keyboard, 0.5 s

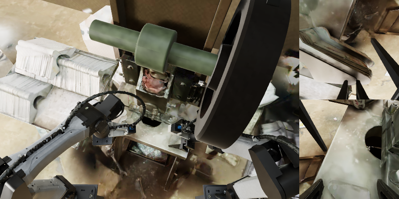R 101 871 263, -79 60 13, 12 -5 99, 80. L -157 793 243, -1 99 10, 7 10 -99, 13. Camera 895, 1 90 45, 100 -1 0

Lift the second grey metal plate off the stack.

R> a1 r22 s38 L> a1 r3 w22 k4 e3 l1 z69
